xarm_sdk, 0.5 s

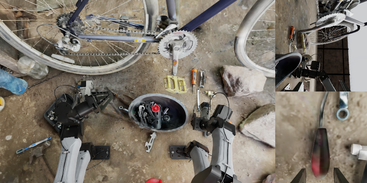R 150 -308 30, 20 12 -97, -12 -98 -15, 40. L 244 135 255, 49 -87 -1, 3 1 100, 48. Camera 50 19 910, 31 -1 -95, -1 -100 1
right.set_servo_cartesian([149.5, -308.4, 30.3, -171.3, -10.6, -8.6])
right.set_gripper_position(370)
left.set_servo_cartesian([243.7, 135.1, 255.2, 90.3, 1.6, 29.1])
left.set_gripper_position(444)

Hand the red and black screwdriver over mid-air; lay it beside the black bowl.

right.set_servo_cartesian([157.5, -327.6, 127.3, -171.7, -11.1, -8.3])
right.set_gripper_position(378)
left.set_servo_cartesian([243.7, 135.1, 255.1, 90.4, 1.7, 29.1])
left.set_gripper_position(454)
